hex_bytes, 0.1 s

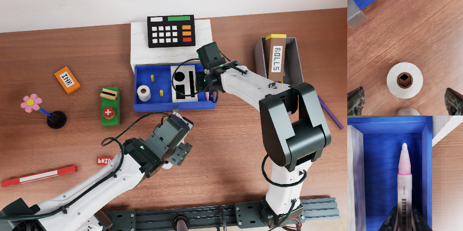R 121 757 384, -4 93 38, 100 2 4, 12. L 5 697 156, 29 88 37, 81 -3 -58, 71. Camera 786, 0 95 32, 100 0 0

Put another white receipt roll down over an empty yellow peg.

800800800800800800FFF800800800800800800426
